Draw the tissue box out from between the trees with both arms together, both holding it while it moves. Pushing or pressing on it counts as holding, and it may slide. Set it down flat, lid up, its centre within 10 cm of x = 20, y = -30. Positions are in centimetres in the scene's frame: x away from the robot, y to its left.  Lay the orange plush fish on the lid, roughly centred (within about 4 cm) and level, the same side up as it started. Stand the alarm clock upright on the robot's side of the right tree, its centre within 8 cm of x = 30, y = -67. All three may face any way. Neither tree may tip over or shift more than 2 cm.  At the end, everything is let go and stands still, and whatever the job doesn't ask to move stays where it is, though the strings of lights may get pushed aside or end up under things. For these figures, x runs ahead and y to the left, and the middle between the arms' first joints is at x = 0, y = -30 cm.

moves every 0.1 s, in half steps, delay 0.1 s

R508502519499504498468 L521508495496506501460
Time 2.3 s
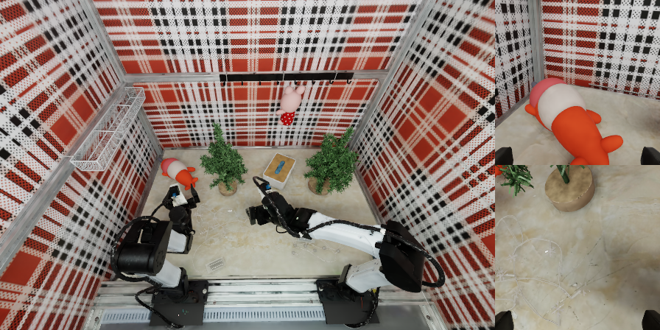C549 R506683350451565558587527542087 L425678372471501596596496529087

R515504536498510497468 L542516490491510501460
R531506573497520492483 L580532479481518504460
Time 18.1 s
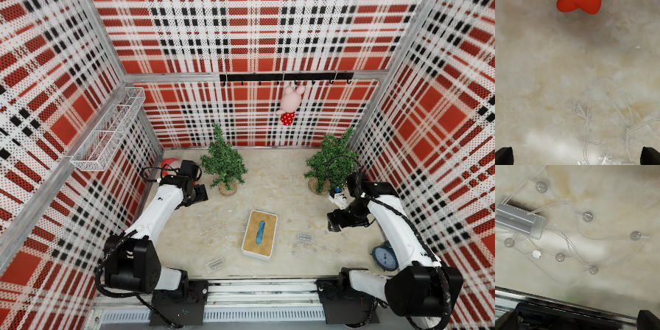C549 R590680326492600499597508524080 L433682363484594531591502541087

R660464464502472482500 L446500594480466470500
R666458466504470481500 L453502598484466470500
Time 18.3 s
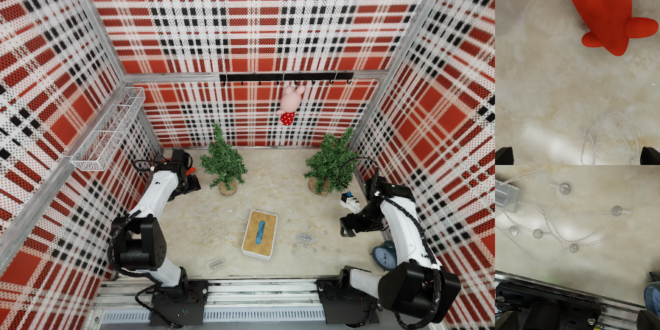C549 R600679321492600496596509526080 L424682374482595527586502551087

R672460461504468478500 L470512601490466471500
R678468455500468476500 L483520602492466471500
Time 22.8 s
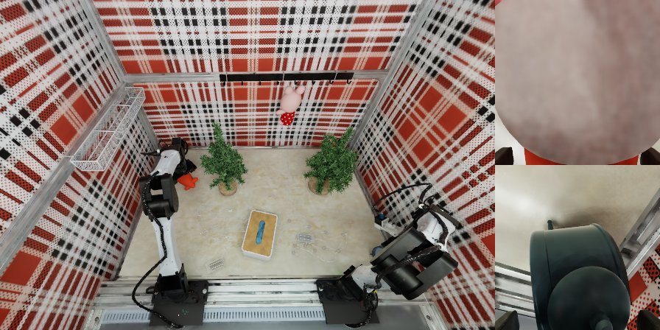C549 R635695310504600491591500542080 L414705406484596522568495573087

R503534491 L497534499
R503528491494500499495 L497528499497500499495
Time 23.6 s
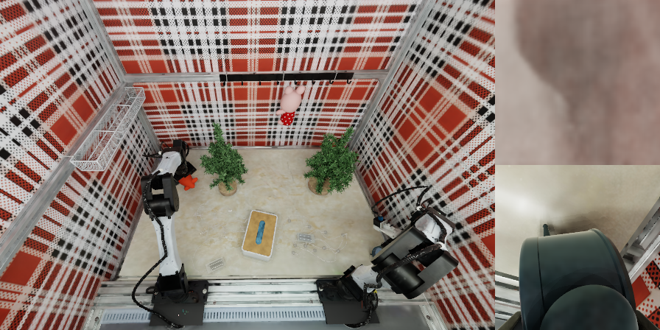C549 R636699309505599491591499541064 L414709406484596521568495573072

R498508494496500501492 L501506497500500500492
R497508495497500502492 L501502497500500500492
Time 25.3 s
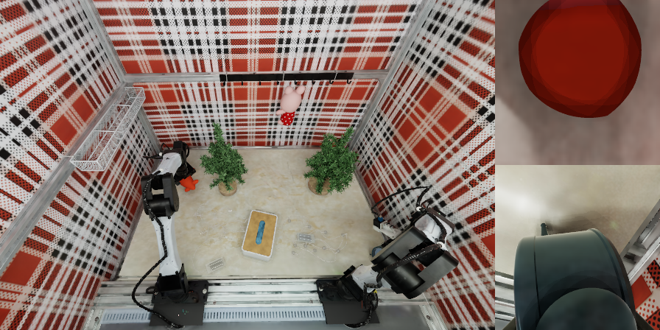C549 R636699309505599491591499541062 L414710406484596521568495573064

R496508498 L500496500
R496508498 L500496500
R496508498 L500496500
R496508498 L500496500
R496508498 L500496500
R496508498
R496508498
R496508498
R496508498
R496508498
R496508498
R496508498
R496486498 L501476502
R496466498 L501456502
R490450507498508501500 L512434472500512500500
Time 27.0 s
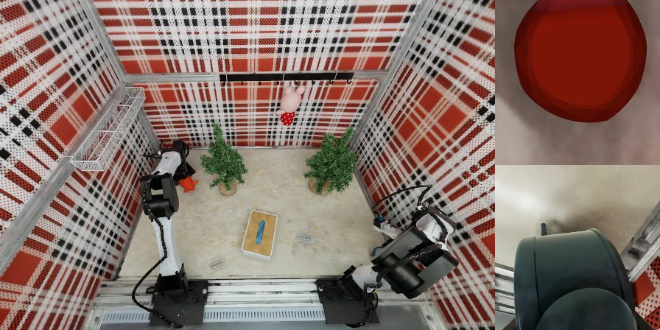C549 R636695309504599489592501540062 L414705400484597518571499571064

R476456536502534499500 L543428390509540499500
R471472535501540502500 L547454382508542497500
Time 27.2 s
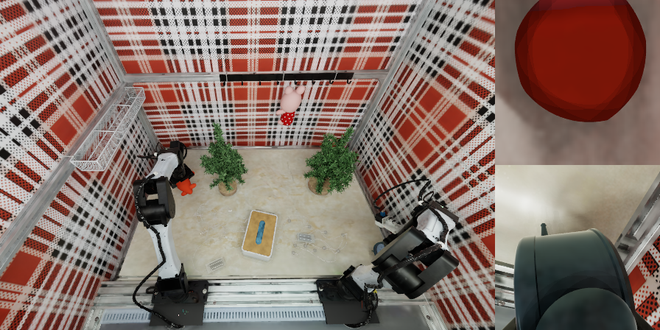C549 R634692312505599489594499535062 L417698387486597517576500565064

R470476538501542502500 L550472390510542498500
R475476541503542501500 L556482398512542496500
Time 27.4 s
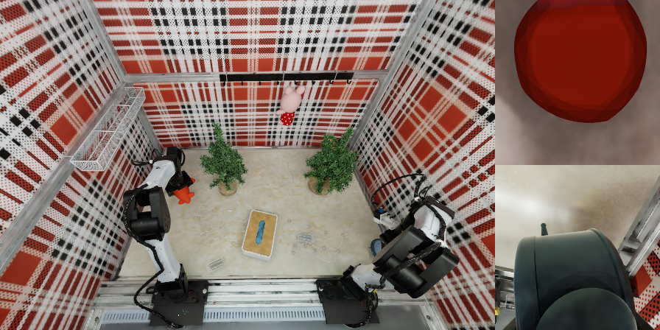C549 R632692314503599487596501527062 L420695374488598517582500558064

R477476545504542499500 L560486400512542496500
R479476544504542499500 L563486401512542496500
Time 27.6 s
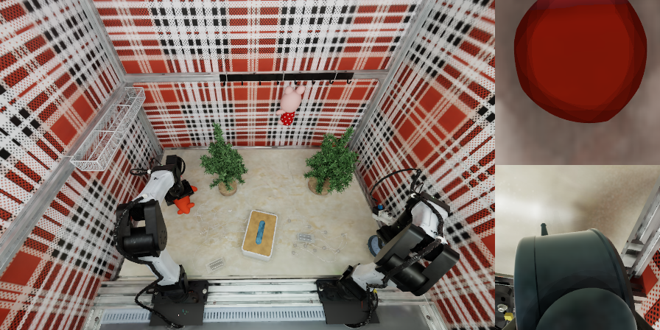C549 R631691317502599486598500520062 L424695362490598518587500549064

R478478542504540499500 L564488400512540496500
R476480543504540499500 L568494397511540495500
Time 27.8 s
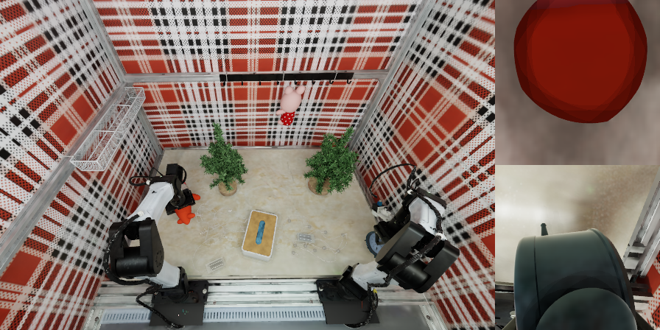C549 R629691320502599486599500512062 L429694351492598521591499540064

R476482543504538499500 L571496392508540494500
R475482544504540499500 L575500387504544495500
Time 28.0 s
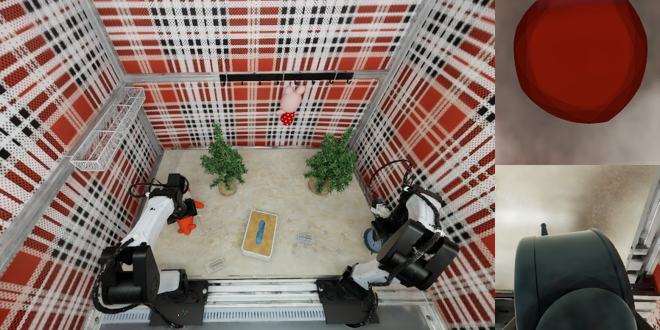C549 R627691323501599486600499504062 L433693341494597524595498531064

R474484547506540501500 L576500382501548494500
R471484549507544500500 L578498380495556493500
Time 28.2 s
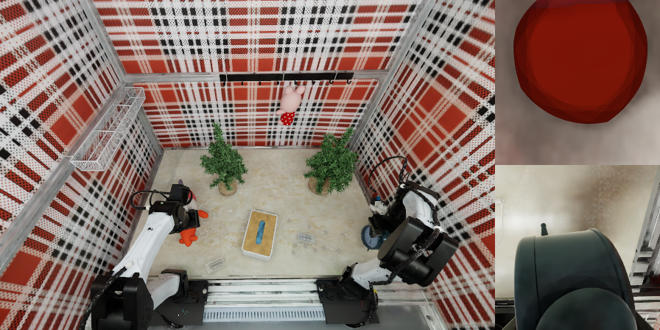C549 R626691326500599485600499496062 L439693331497596526598498518064

R470484552507546500500 L579496379494562495500
R467484554506548498500 L580488398491568494500
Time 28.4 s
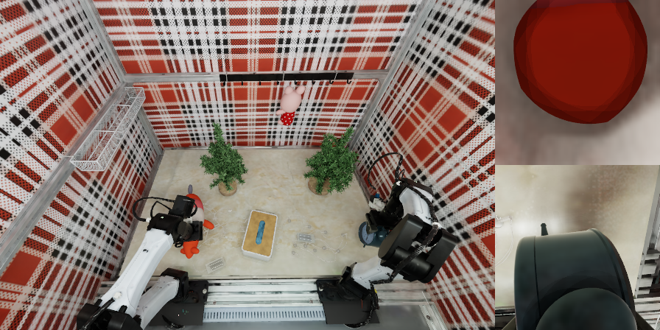C549 R624691329499599486599499488062 L445692321502596527600497501064

R467484557504548499500 L578482417489570495500
R465484558504550499500 L588468451491568497500
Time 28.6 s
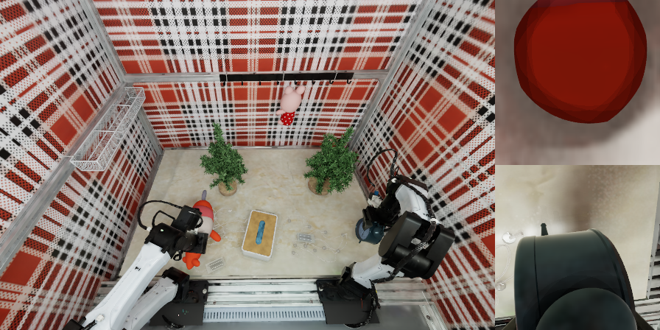C549 R621691333499599486598498478062 L451691313509596525598496481064

R464484557506554501500 L604452479493570497500
R465482556504554499500 L631440517500566493500
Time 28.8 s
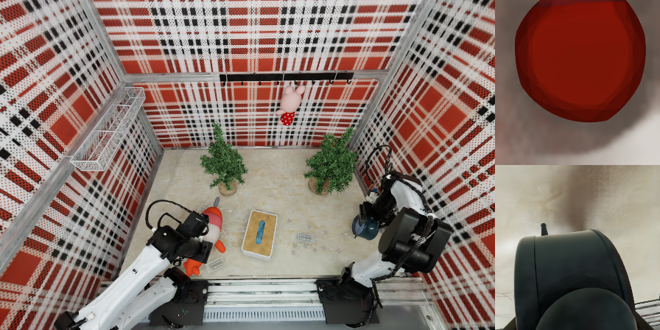C549 R619691337498599486595498468062 L457689309511597520592497461064

R466482553504552499500 L649442540503562491500
R469484550504548499500 L662460558505554489500
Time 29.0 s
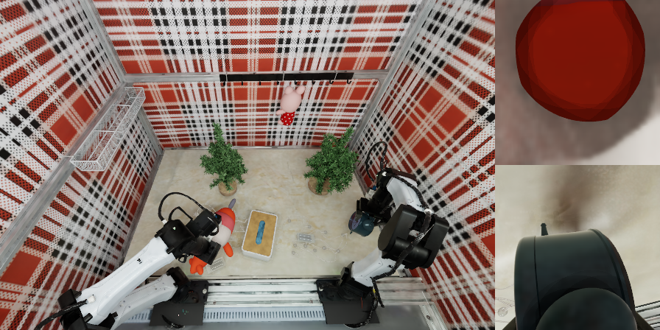C549 R617691341497599487591497458062 L466685310512598516584498446064

R471486547506546501500 L672474569507548485500
R474492540506540501500 L664494572509538484500
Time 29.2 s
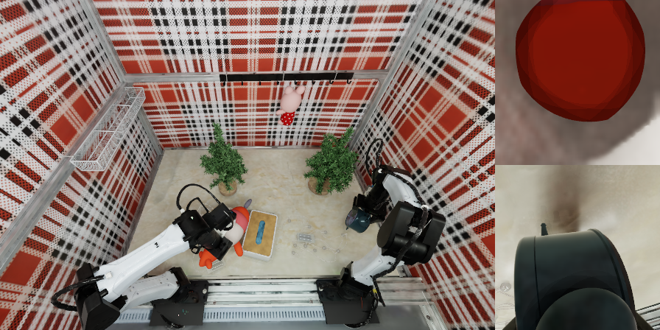C549 R615692343496599487586497449062 L477684315512598513577499436064

R477498538504534499500 L653504569509532482500
R484510530504524499500 L614518552507520483500
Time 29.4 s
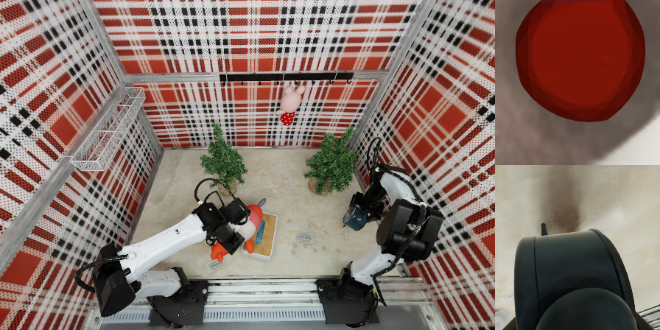C549 R613693345495599486582496443062 L486686319514598512571499430064

R491522526507516500500 L581526536507514483500
R496528522507510500500 L555528523506508484500
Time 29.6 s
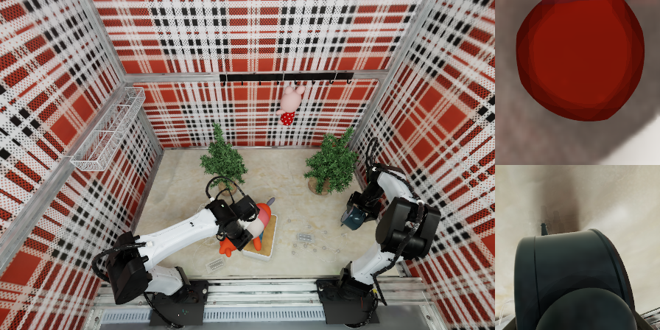C549 R612694346495599487580496440062 L491688322515598513569499428064

R496534515506508501500 L544534514504506485500
R496522515506506501500 L536528509502506489500
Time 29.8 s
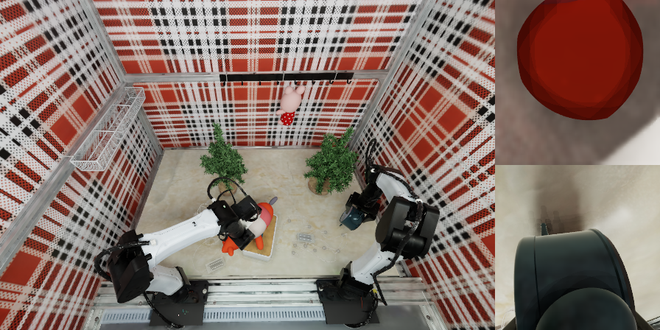C549 R612698346495599487579496439062 L492691323517598514569499427064

R496508515507504500500 L536516509500504490500
R499502516507504500500 L538504510500504490500
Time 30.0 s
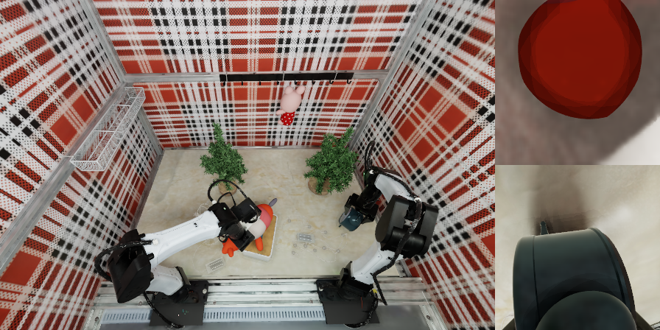C549 R612698346494599487579497439062 L492692323517598514568499427064

R499502516506504498500 L536502509500504490500
R499502516506504498500 L535502508500504490500
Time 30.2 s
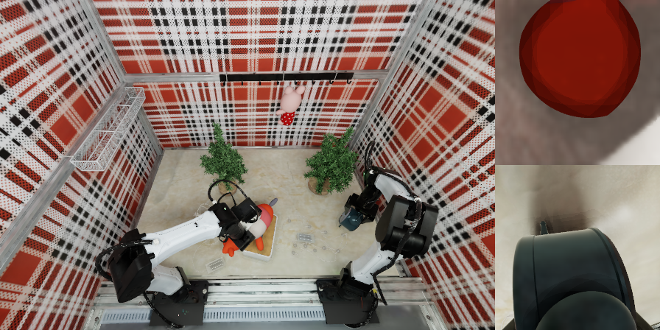C549 R612698346494599487579497439062 L492692323517597514568499427064

R499502516506504498500 L533502506500504490500
R497502514504504499500 L529502504499504491500
